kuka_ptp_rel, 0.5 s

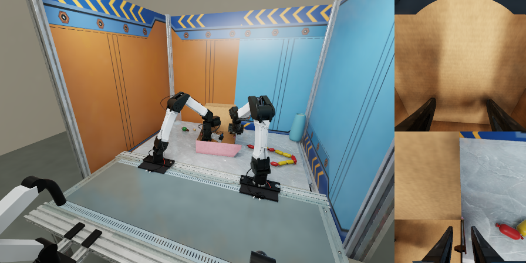R joints 32 100 64 -17 14 20, 397 -103 100, 63 10 -77, 15 -99 -1, 29. L joints -38 115 78 -51 1 43, 290 74 16, 2 -4 -100, -99 -16 -1, 80. Camera -828 -270 634, 86 33 -39, 36 -93 0

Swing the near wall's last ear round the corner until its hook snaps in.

R: PTP_REL {A1 1.01, A2 -8.35, A3 -2.19, A4 -6.19, A5 0.59, A6 0.81}
R: GRIP(29.6)
L: PTP_REL {A1 0.05, A2 0.09, A3 0.11, A4 -0.03, A5 0.00, A6 0.15}
L: GRIP(80.2)
